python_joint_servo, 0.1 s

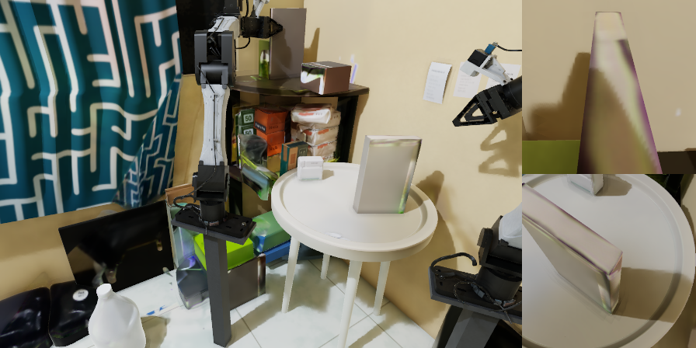R joints -7 63 78 -83 -43 -59, 210 -219 784, 35 65 -68, 87 -49 -2, 61. L joints 18 116 126 -16 55 4, 553 341 936, 79 -61 -6, -61 -79 0, 18. Camera -563 -47 987, 82 33 -47, 38 -93 1
right.servo_j([-0.125, 1.104, 1.356, -1.448, -0.754, -1.029])
right.gripper.move(0.061)
left.servo_j([0.312, 2.024, 2.199, -0.275, 0.966, 0.077])
left.gripper.move(0.018)

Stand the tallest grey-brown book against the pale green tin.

left.servo_j([0.315, 2.025, 2.197, -0.284, 0.971, 0.081])
left.gripper.move(0.033)
